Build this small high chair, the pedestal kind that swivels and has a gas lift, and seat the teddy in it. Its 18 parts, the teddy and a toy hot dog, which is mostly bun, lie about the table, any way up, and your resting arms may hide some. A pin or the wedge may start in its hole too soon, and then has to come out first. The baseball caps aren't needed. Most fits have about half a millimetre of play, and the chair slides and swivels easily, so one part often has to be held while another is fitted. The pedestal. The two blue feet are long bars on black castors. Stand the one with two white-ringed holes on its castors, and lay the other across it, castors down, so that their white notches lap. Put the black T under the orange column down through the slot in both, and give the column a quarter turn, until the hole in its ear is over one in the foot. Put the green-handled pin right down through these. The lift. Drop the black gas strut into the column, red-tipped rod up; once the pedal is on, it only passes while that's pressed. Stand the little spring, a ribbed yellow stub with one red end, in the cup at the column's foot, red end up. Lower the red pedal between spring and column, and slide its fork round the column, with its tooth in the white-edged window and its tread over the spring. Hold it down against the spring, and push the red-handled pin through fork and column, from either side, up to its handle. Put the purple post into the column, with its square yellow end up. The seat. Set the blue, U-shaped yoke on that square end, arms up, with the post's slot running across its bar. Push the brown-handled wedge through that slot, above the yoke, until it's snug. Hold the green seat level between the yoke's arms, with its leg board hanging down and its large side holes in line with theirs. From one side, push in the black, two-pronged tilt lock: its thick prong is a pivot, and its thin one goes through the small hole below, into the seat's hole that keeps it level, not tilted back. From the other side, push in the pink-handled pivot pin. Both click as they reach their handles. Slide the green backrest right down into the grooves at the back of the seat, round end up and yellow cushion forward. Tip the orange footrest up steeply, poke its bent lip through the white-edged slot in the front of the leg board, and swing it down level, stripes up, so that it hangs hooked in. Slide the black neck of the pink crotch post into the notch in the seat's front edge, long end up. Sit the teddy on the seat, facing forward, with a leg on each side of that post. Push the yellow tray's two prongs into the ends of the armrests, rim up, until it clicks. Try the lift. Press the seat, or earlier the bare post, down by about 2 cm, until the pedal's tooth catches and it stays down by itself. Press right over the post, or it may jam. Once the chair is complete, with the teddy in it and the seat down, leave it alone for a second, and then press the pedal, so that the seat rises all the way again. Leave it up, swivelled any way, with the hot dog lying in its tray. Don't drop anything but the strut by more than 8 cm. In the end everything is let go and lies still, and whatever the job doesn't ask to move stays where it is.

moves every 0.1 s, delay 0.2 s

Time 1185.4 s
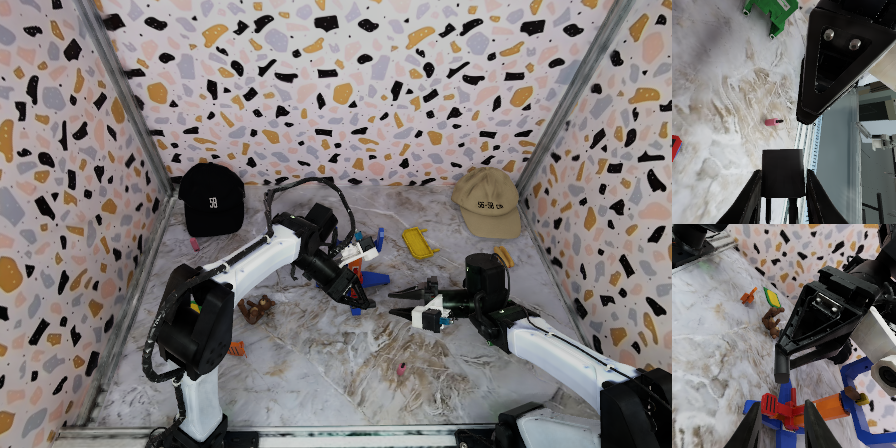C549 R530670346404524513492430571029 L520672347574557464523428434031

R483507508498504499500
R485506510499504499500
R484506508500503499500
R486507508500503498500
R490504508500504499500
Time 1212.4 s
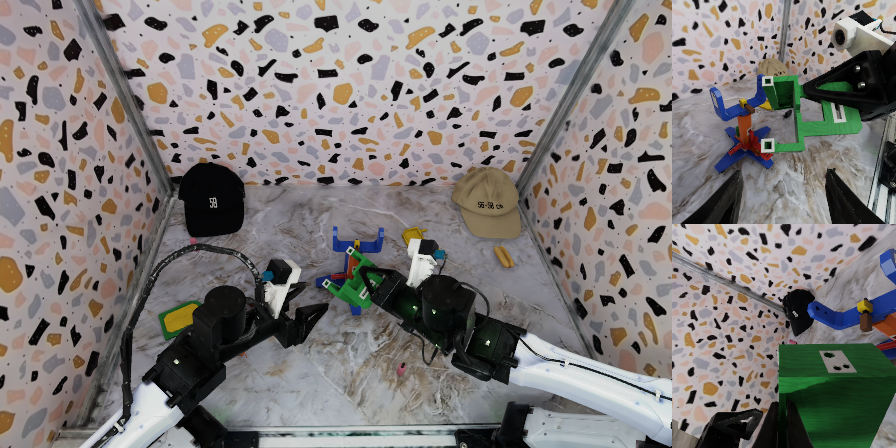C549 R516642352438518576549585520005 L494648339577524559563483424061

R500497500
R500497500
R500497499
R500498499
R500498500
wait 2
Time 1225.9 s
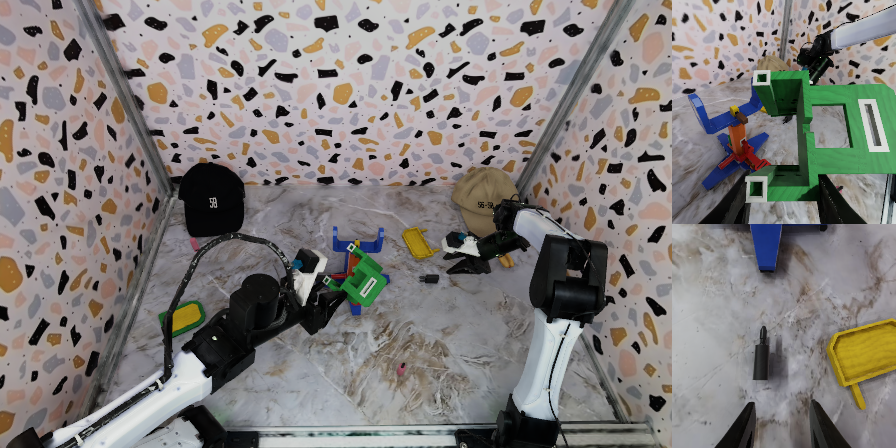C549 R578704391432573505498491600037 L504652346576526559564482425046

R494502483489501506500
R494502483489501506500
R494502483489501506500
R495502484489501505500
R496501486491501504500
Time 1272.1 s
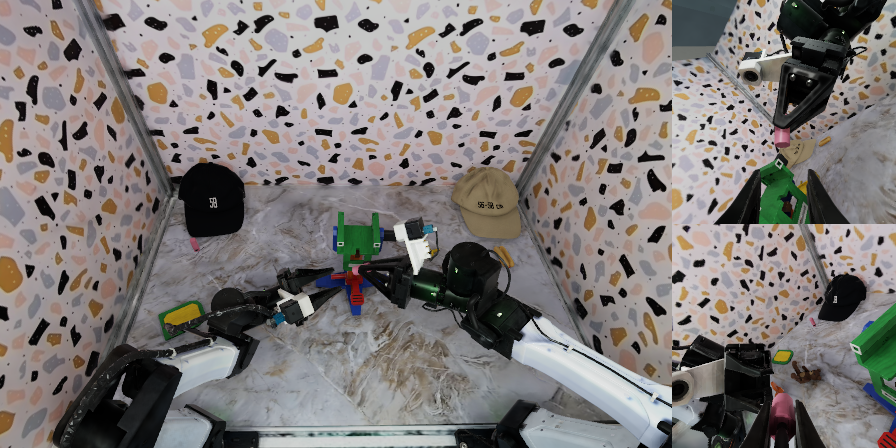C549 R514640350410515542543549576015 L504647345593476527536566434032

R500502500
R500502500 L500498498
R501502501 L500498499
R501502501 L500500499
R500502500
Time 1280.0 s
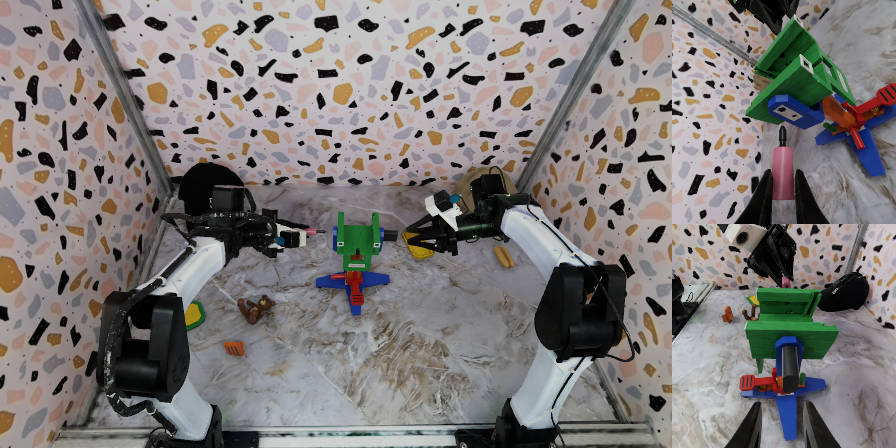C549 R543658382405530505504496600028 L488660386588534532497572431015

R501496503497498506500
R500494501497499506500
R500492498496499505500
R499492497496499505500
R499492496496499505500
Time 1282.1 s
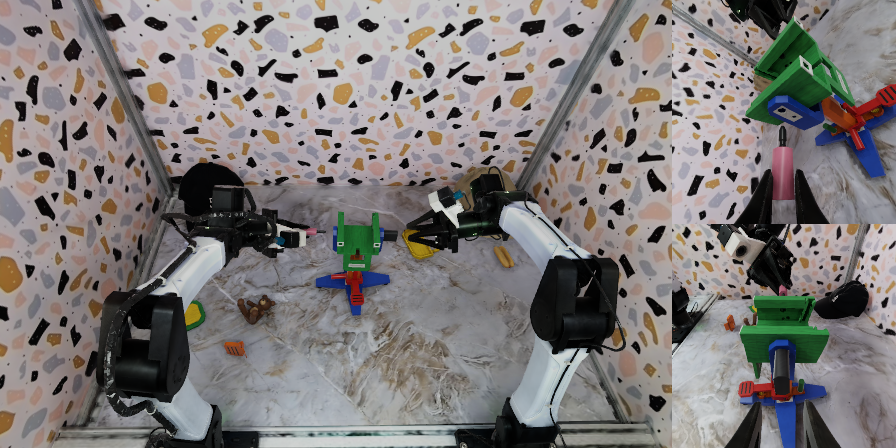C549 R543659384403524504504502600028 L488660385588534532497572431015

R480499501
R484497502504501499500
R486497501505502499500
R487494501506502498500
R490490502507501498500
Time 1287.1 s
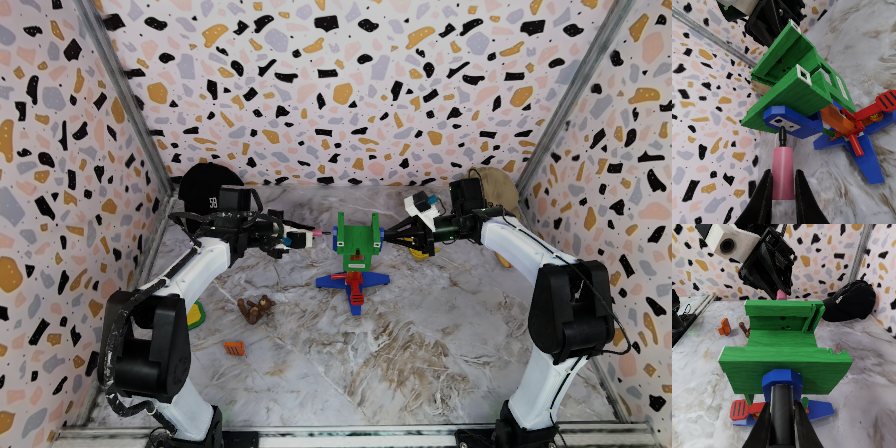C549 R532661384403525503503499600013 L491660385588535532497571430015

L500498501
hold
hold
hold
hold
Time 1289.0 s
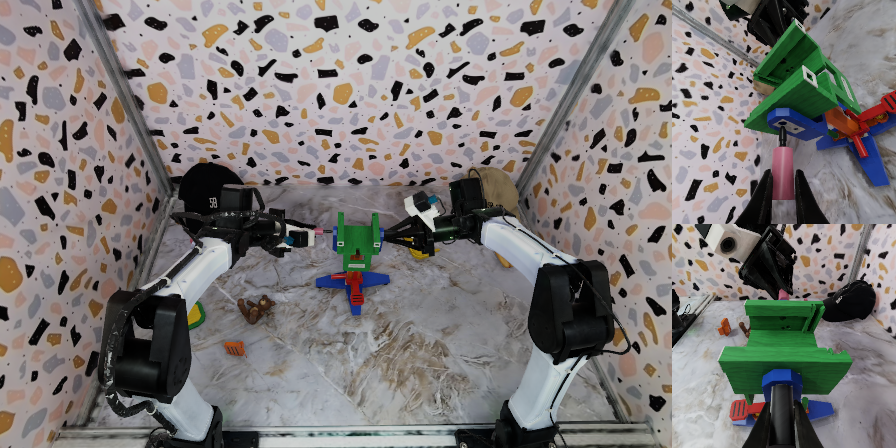C549 R532661384403525503503499600013 L492660386588535533497572431015

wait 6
L502499499
L504499499
L504499499
L503499499
hold
hold
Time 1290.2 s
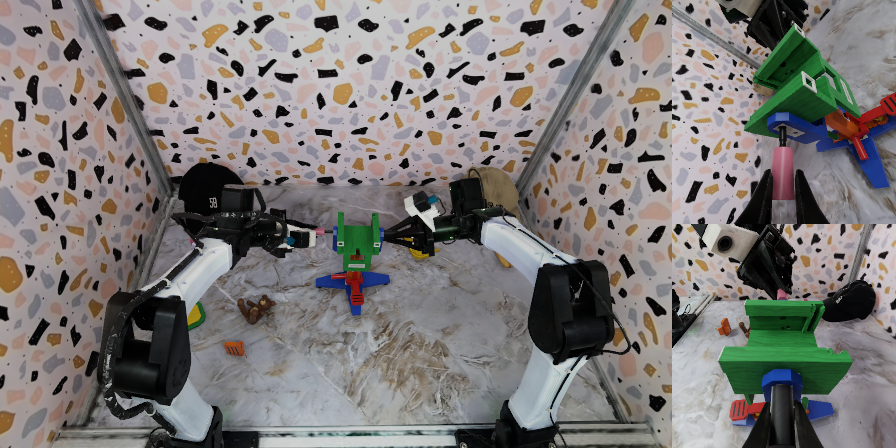C549 R532661384403525503503499600013 L493659385588535533497572431015

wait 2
R499500499 L504500500
L507500500
L510500500
L511500500
R498500499 L512500500
R498500498 L512500499500501499490
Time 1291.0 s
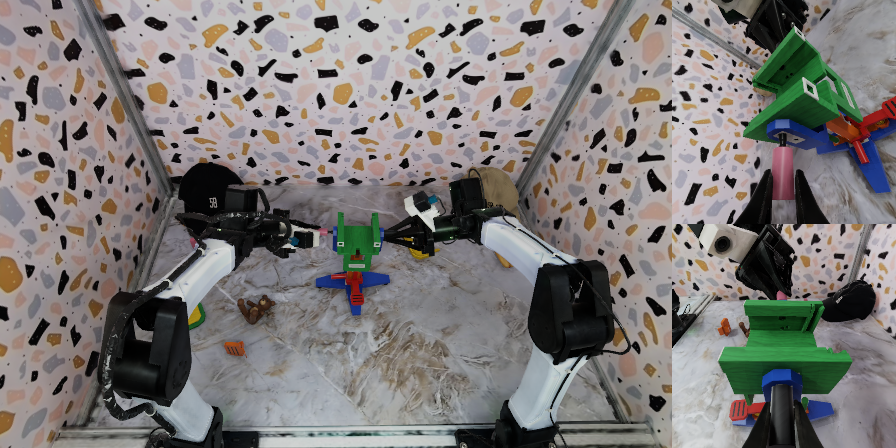C549 R532661384403525503503499600013 L496659385587535533497572431015

R498500498 L509500499
R498499498 L507499499
R498499497499499500490 L505499498500502499490
R498499497 L505499498
R498499497 L505499498500503499490
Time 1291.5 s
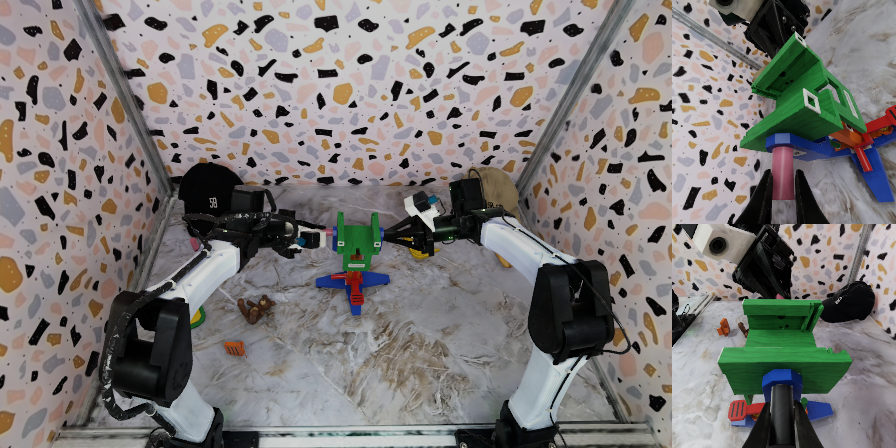C549 R532661384403524504503499600013 L498659385587535534498572431015

R498499497 L505499498500503499490
R498499497 L505499498500503499490
R500499499 L503500499500502500490
R502499501500500500490 L501500501
R502499502 L500500501500501500490
R503499503 L499500502
R503499502 L499500502
R503499503 L499500502
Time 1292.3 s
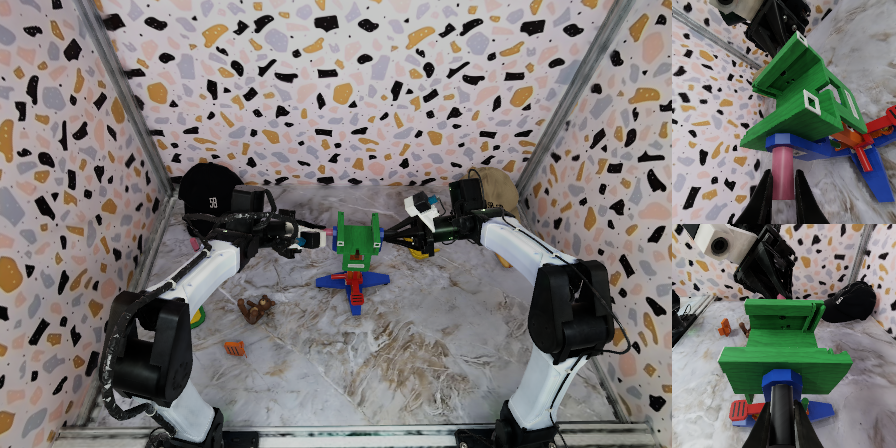C549 R532661384403524503503499600013 L498659385587535534498572431015

R503499503 L499500502
R503499503 L499500502
R502500503 L499500502
R502500504 L500500502
R502500504
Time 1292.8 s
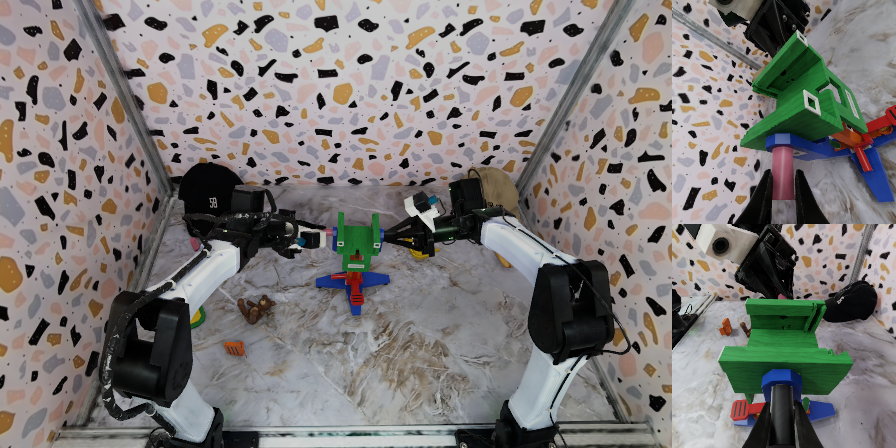C549 R532661384403524503503500600013 L498659385587536533497572431015

R502500503
R501499502
R501499502
hold
L500500500500499500522
L500501500500499500522
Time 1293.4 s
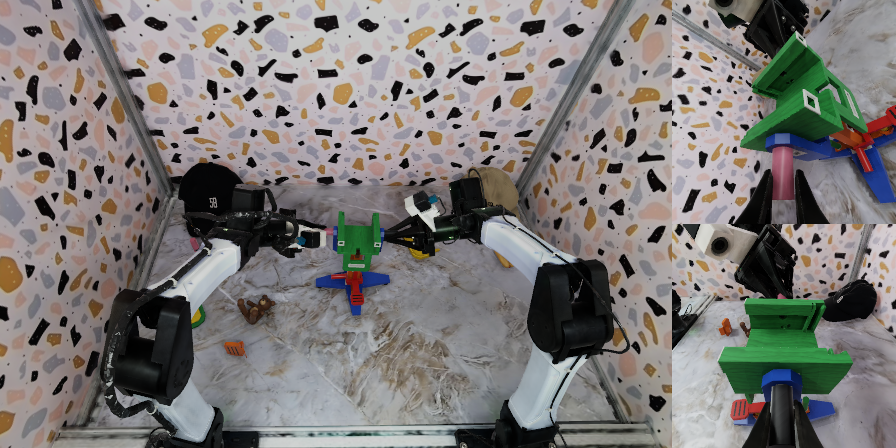C549 R532661384403525503503500600013 L498659385588535533497572431015

L499501500500499500516
hold
hold
hold
L489498496
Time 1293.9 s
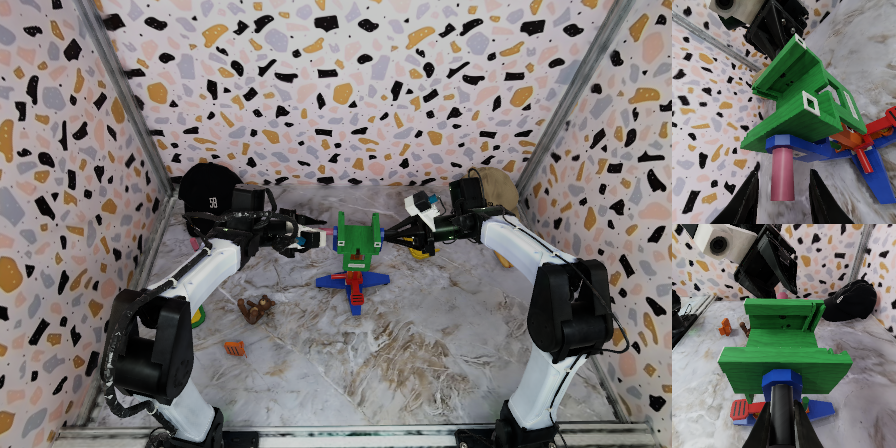C549 R532661384403525503503500600013 L498659385588535532497572431036

L478495492
L466501495496494504500
L459508498493490507500
L465513498491490507500
L465520501489488509500
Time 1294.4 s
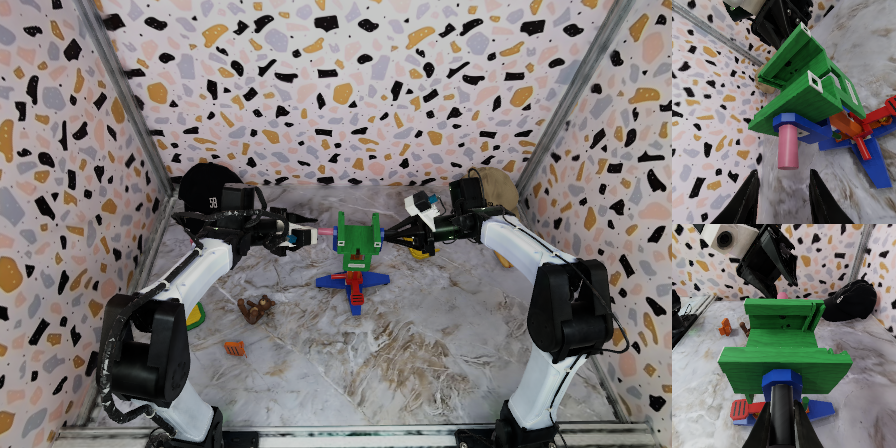C549 R532661384403525503503500600013 L489659386585538537500570429036

L462522503488486511500
L467518504490487510500
L465519503489486511500
L463521503488486512500
L466519502490487510500
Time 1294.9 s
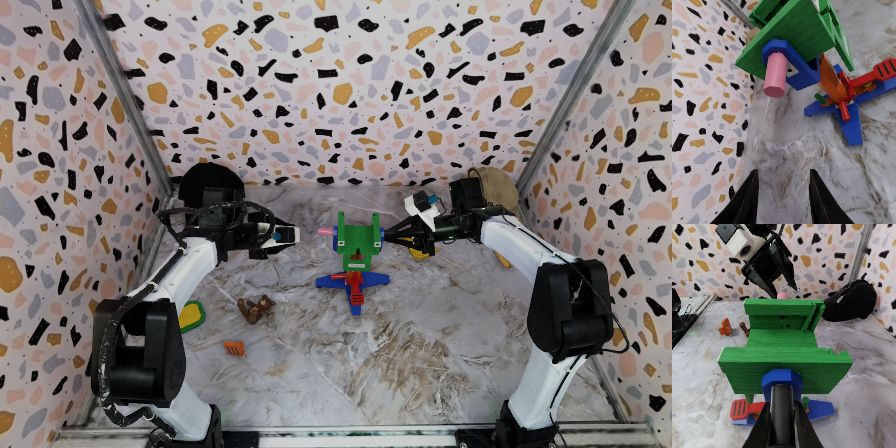C549 R532661384403525503503500600013 L477666387574551543506560420036

L463522501488487511540
L461526499486486512540
L466524498487488511537
L464525495487488511517
L461527493485487512509
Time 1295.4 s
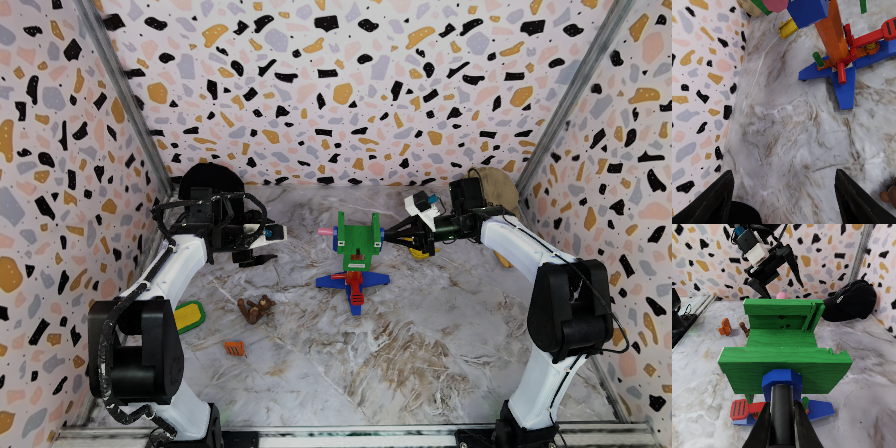C549 R532661384403525503503500600013 L465672389562563547513551415083

L465523493487489511500
L463524490485488511500
L461525487484488512500
L465522487486489511500
L463522484485489511500
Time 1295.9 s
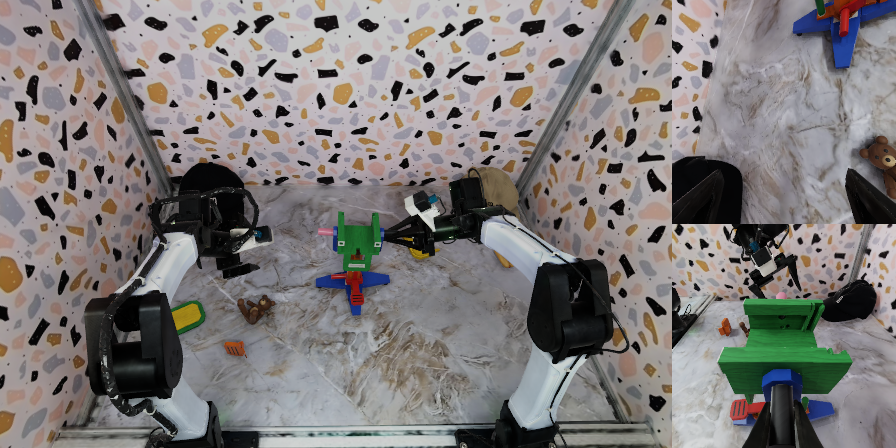C549 R532661384403525503503500600013 L453680387547576545520541411092

L462523480483488511500
L466521482484489510500
L464521478483489511500
L463521475482489511500
L466518476484490510500
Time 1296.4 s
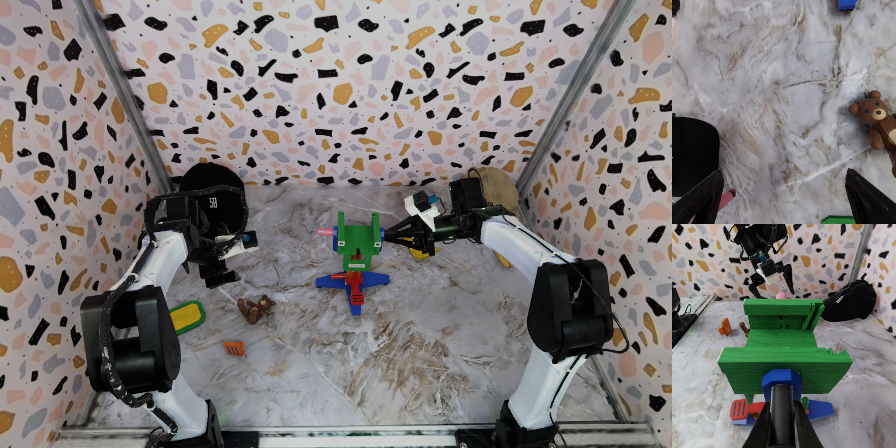C549 R532661384403524503503500600013 L441687383533587538528530409092

L465518473482489510500
L464518470481489511500
L468516471482491510500
L467515468482491510500
L470514468482492510500
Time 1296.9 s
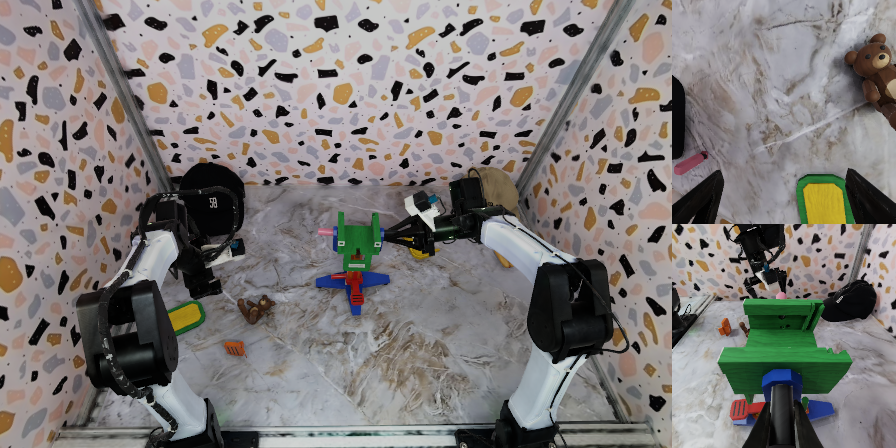C549 R532661384403524503503500600013 L429693376518595526537518409092

L471513468482492509500
L478510474485494507500
L482509476487495506500
L485508478488496505500
L487509479489496505500
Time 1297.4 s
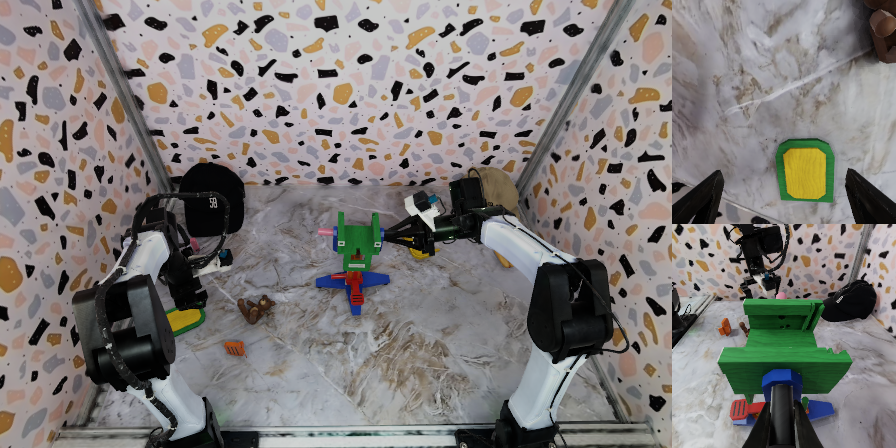C549 R532661384403524503503500600013 L420697370508599514543510410092

L488509479489497504500
L490509479489497503500
L491510479489498502500
L492510479489498502500
L493510479489498502500
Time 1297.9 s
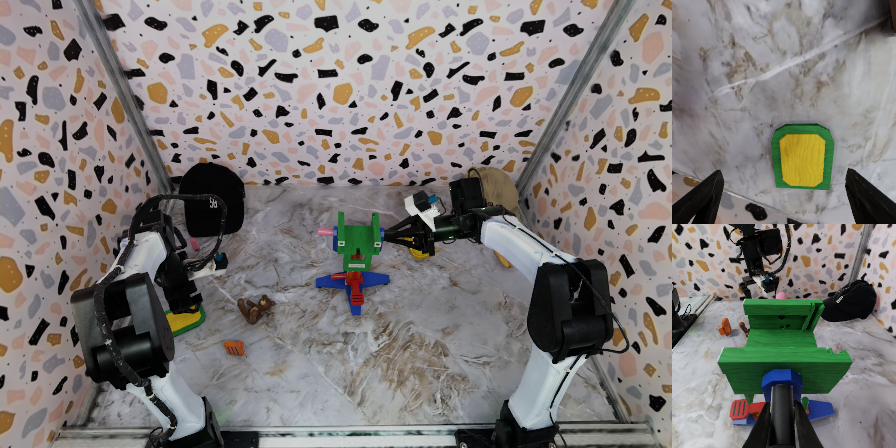C549 R532661384403524503503500600013 L416699367503600509546507412092

L494509479490498502500
L496508481491498501500
L497507482491499501500
L499507483492499500500
L499507483492499500500
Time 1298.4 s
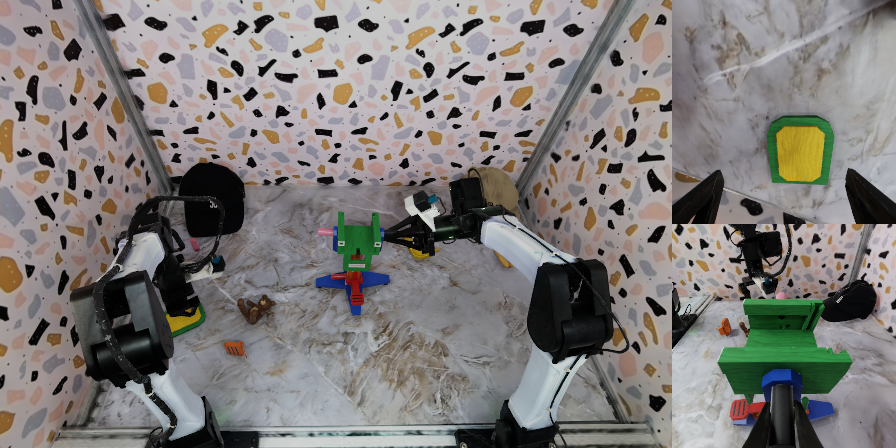C549 R532661384403524503503500600013 L414699366501600507547506412092

L499506483492499500500
L500506483492500500500
L500506485493500500500
L500504489495500500500
L500502494
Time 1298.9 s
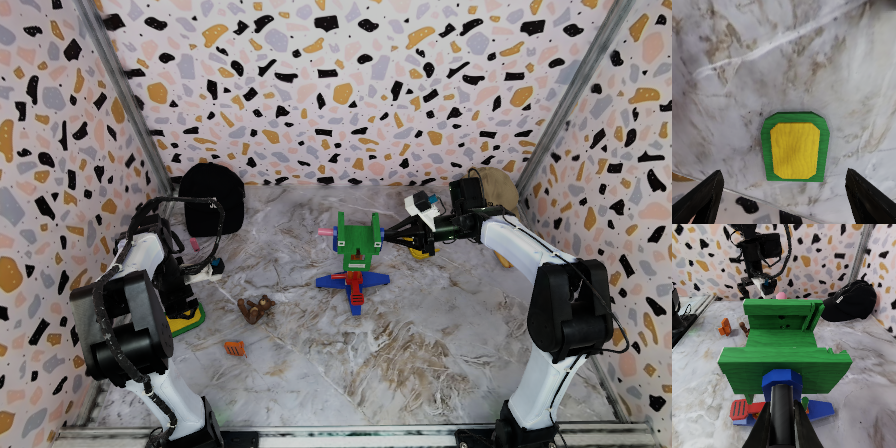C549 R532661384403524503503500600013 L414700363501600503548502412092

hold
hold
hold
hold
L502509503
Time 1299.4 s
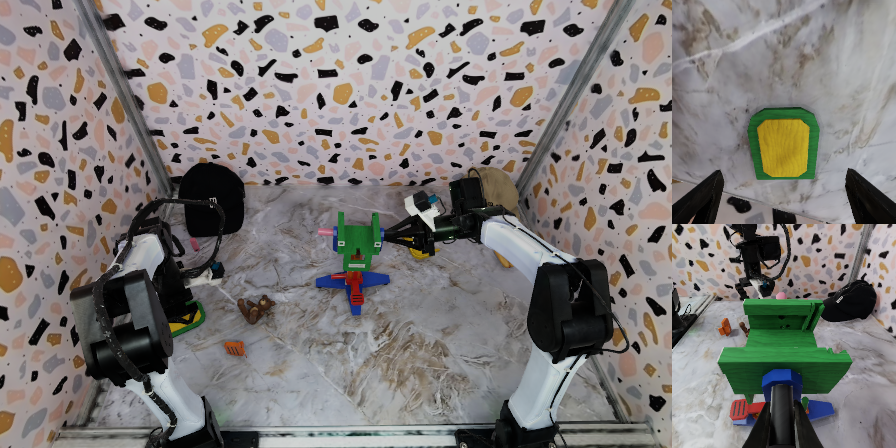C549 R532661384403524503503500600013 L414701362500600500548500412092

L503517504
L503517505
L501517507
L499513509504500501500
L500513509504500501500
L500512508503500501500
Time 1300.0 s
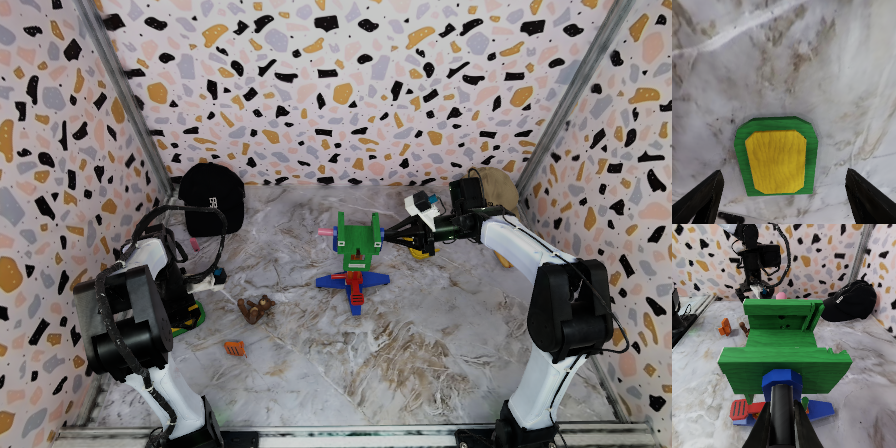C549 R532661384403524503503500600013 L415707360501600498548497412092

L500509508503500501500
L500507508503500501500
L500507507
L501509506
L501509505
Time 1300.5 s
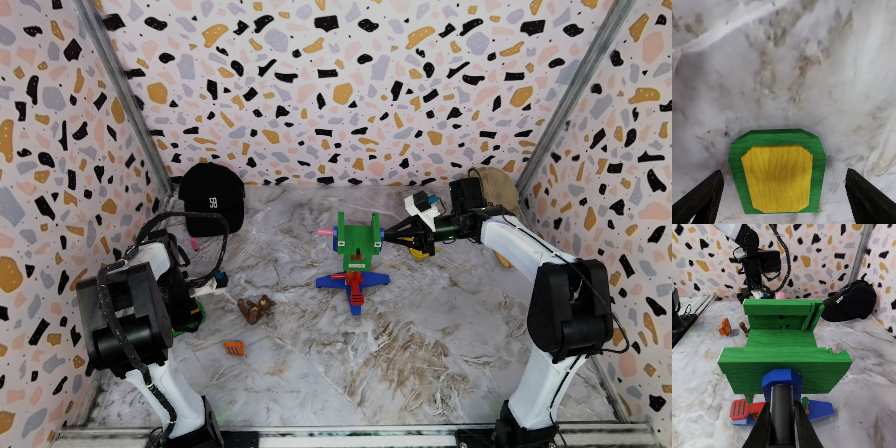C549 R532661384403524503503500600013 L414711361501600498548498412092

L501506505
L500503506
L500501507
L500500506
L501500505
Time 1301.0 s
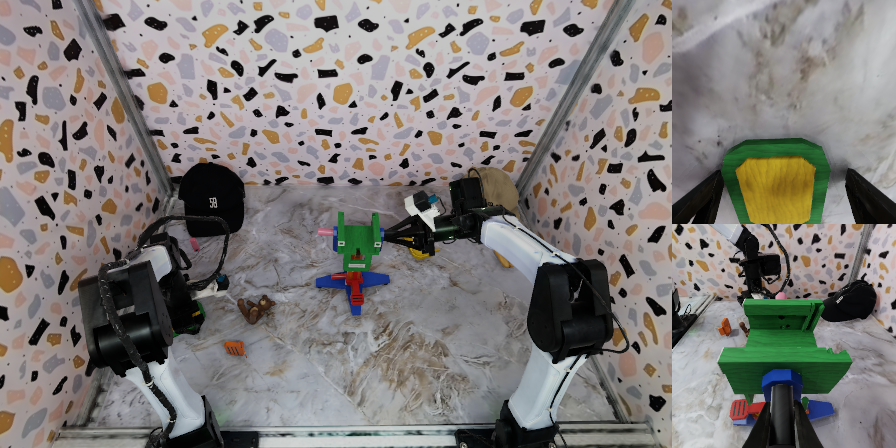C549 R532661384403524503503500600013 L415713361501600499548498412092

L501500505
L501500504
L501500503
L501500502
hold
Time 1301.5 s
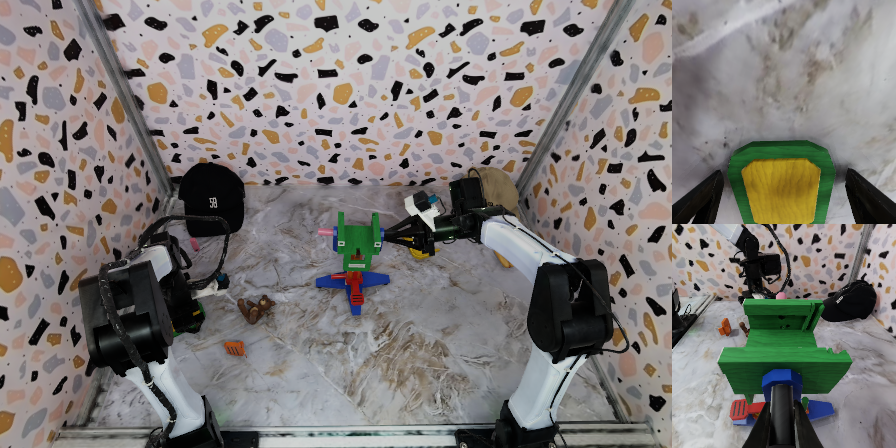C549 R532661384403524503503500600013 L415713362500600500548500412092

hold
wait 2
L500500500499500500473
L500500500500500500473
L500500500500500500485
L500499500500500500489
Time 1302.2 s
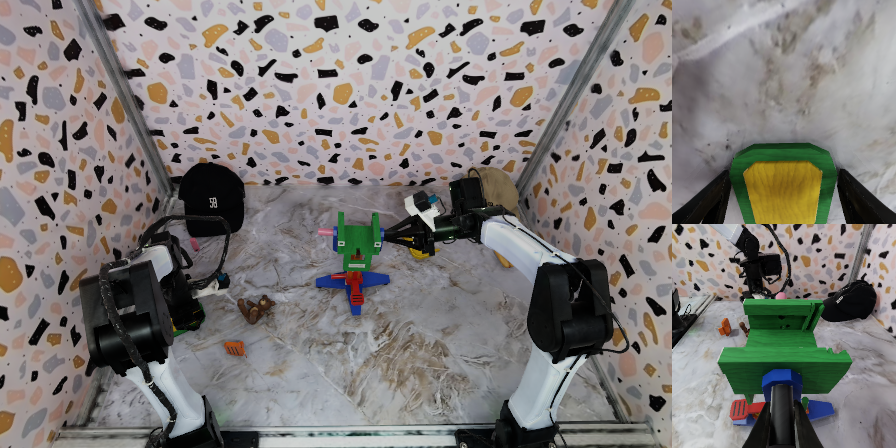C549 R532661384403524503503500600013 L415714362500600500548500412076

L500499500500500500489
L500500500500500500489
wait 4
L499486500500499501490
L499473500499497501490
L501460520504494506490
L503450540511491512490
L511446553517490514490
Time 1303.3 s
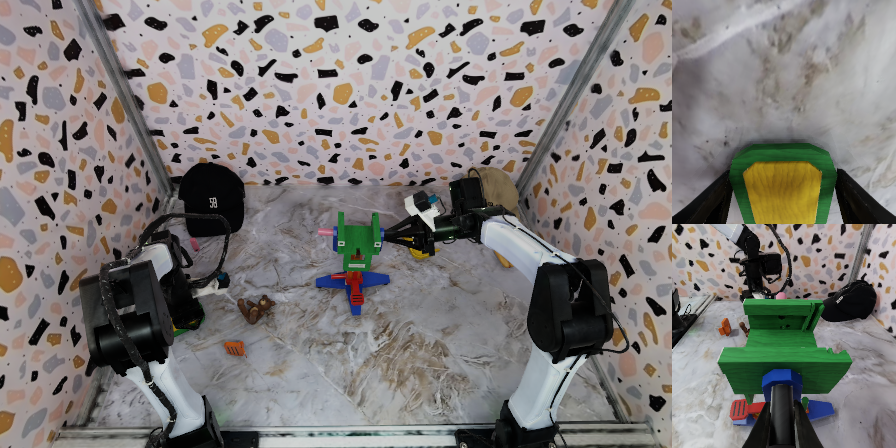C549 R532661384403524503503500600013 L415710363500600499550499413076

L515446555519489514490
L518446553521487512490
L520446552523486511490
L524447549525486508490
L527446549526486506490
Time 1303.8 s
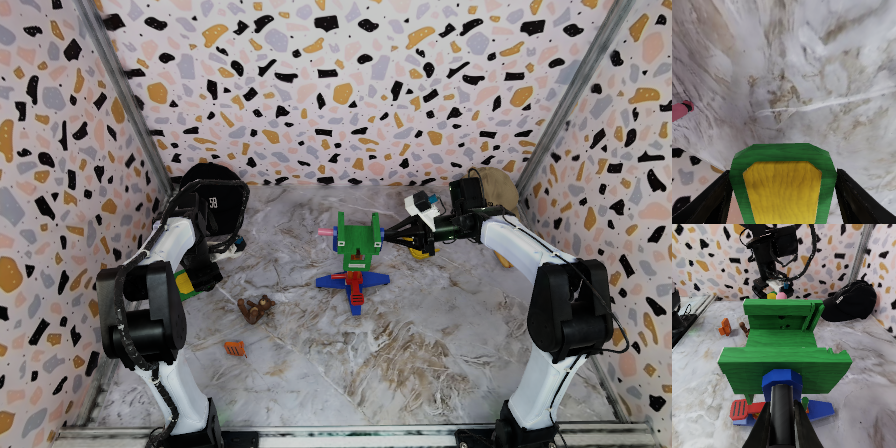C549 R532661384403524503503500600013 L425693384484597518554524420076

L530444549528485504490
L532441549530485502490
L536443545531486499490
L538445541530486497490
L541444538530486494490
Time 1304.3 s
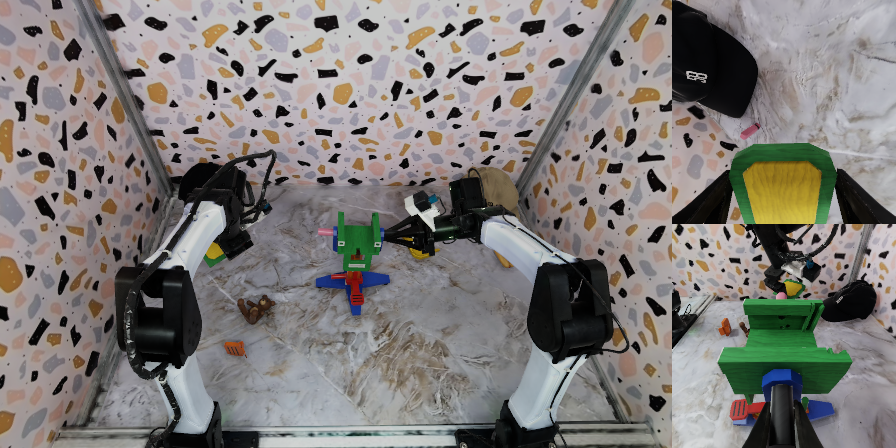C549 R532661384403524503503500600013 L442676399478588543561547436076

L543441537531486492490
L545441532532487490490
L546441528532487488490
L546441523531488485490
L546439521531488483490
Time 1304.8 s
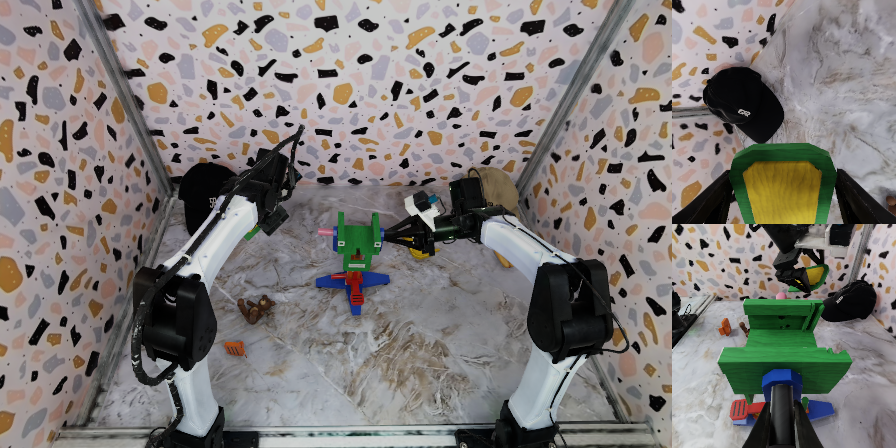C549 R532661384403524503503500600013 L463661408480574564571556457076

L545439517531488481490
L546440513530489480490
L545442509529490478490
L545442506528490477490
L540445504526491476490
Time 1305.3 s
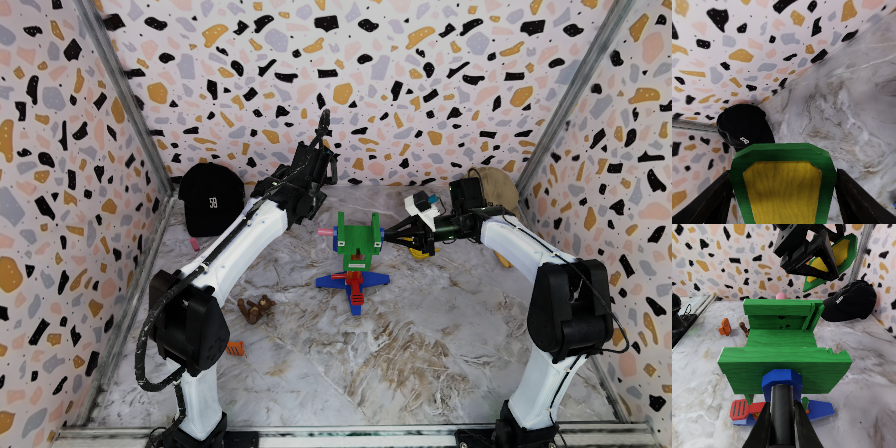C549 R532661384403524503503500600013 L485646409488557581583550477076

L536448502525491476490
L526455502521492479490
L526457500520493478490
L528456497521493477490
L524459498519494479490
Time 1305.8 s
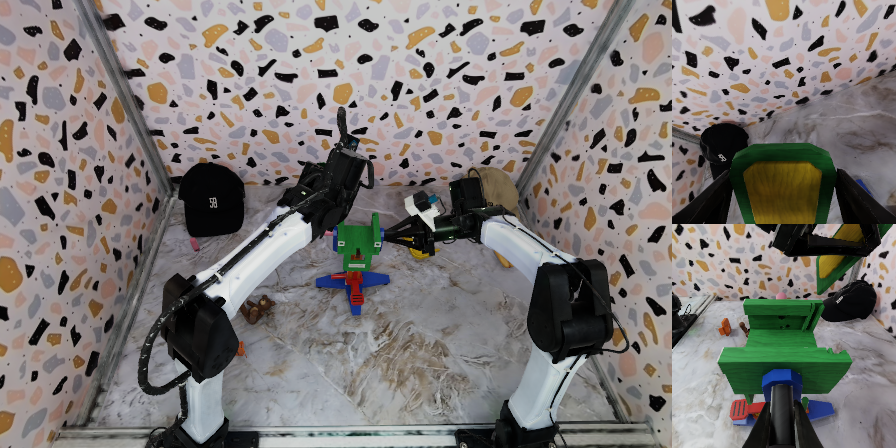C549 R532661384403524503503500600013 L502636407495544590593534489076

L526464495519495478490
L524470494517495477490
L522475494516495479490
L515483495513496483490
L508488497511496486490
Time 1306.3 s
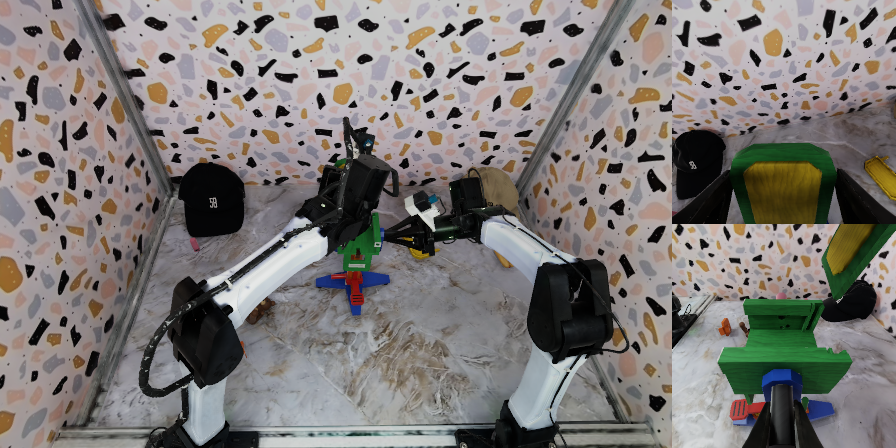C549 R532661384403524503503500600013 L515630402502531595599514493076

L502492499510496489490
L499489499509497490490
L498484499510497490490
L498479498510497490490
L499478497510498491490
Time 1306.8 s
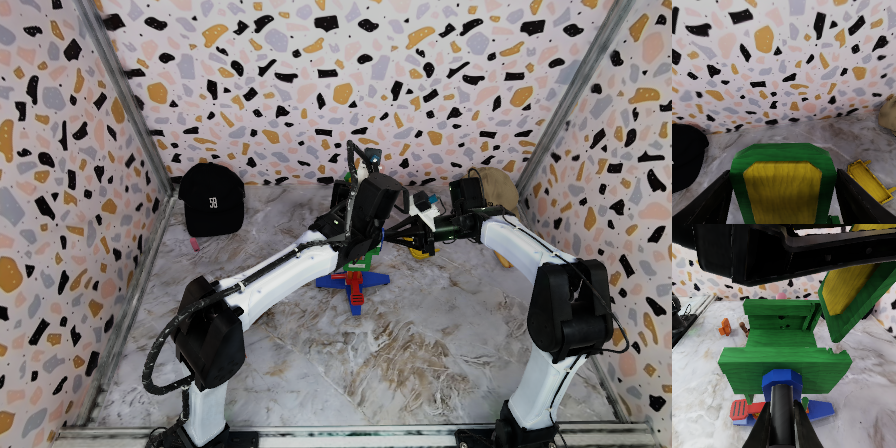C549 R532661384403524503503500600013 L518637401503530595599510494076

L499477497509498491490
L498479496508498491490
L498480496507499492490
L498480496507499493490
L496477497507499493490
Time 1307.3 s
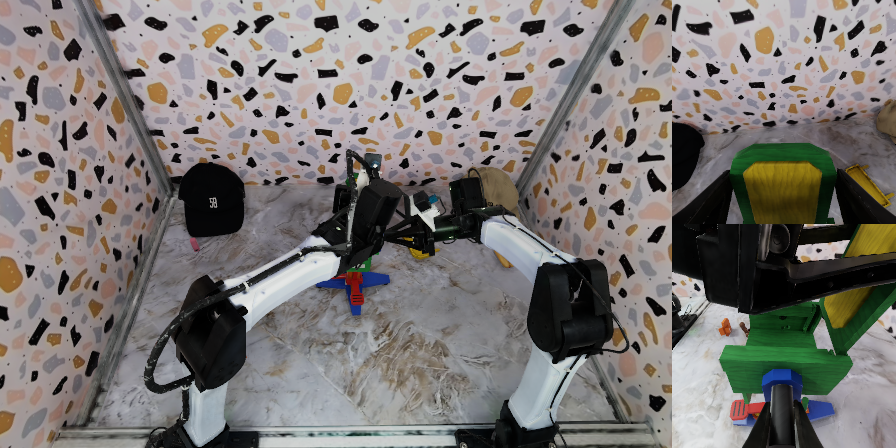C549 R532661384403524503503500600013 L520639401503527596600507495076

L496474498507499493490
L495474498507499493490
L495474498507499493490
L496475498507499494490
L497478499506499495490
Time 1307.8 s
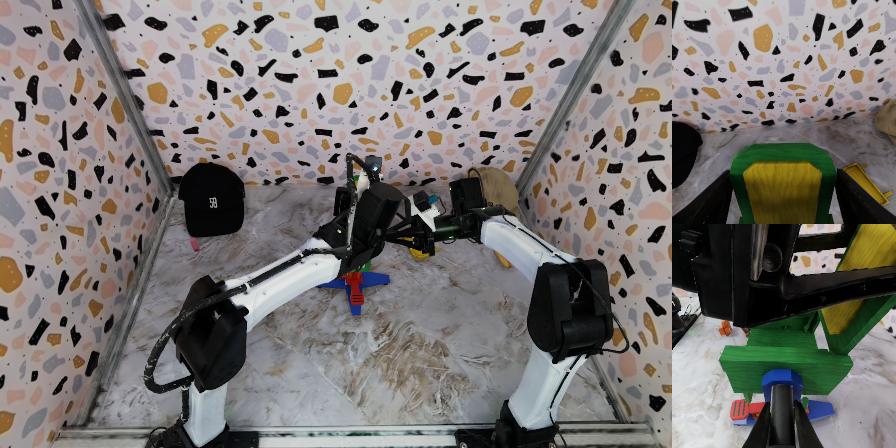C549 R532661384403524503503500600013 L519638400503526597600506495076

L498486499504499497490
L498496500
L499502500
L500504500
L500504500
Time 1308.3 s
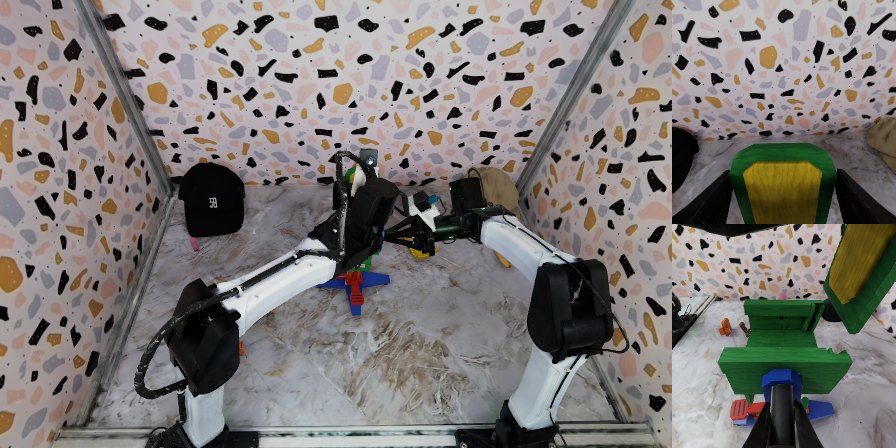C549 R532661384403524503503500600013 L519631400504520598600499496076

L500504500
L500504500
L500504500
L501504500
L500504500
L500503500
L500503500
L501502500
hold
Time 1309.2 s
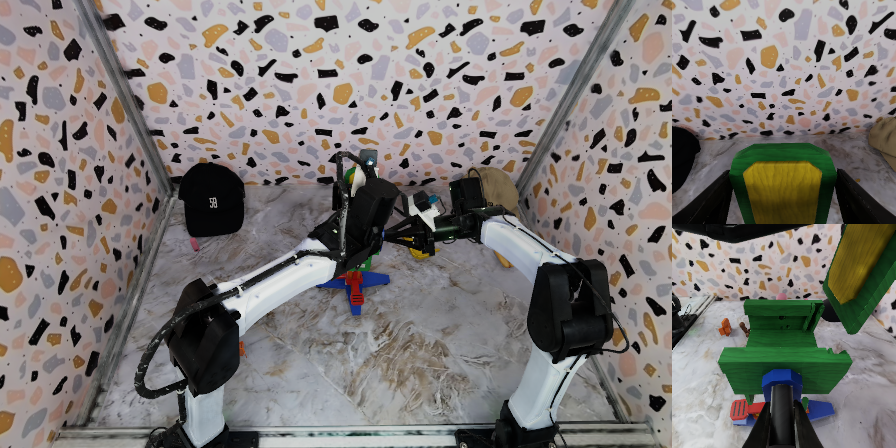C549 R532661384403524503503500600013 L519632400504520598600500496076

hold
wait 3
L500503500500499499490
L499506500
L499506500
L499508500
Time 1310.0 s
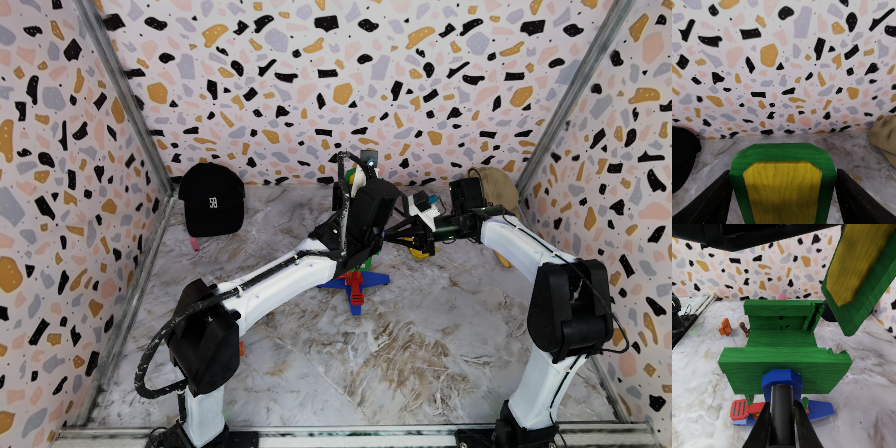C549 R532661384403524503503500600013 L519633400503521598600501496076

L500505500501498497490
L500503500502498497490
L500499500502499496490
L500499501502499496490
L500497501502499496490
